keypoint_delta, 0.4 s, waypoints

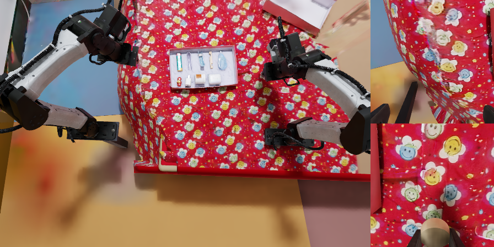R 325 822 393, -14 94 30, 98 10 17, 28. L -229 734 412, 11 97 24, 98 -6 -19, 93. Camera 917, -1 98 22, 100 1 0

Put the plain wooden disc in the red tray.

R362507525530508482475505465 L500500500504500499495500500
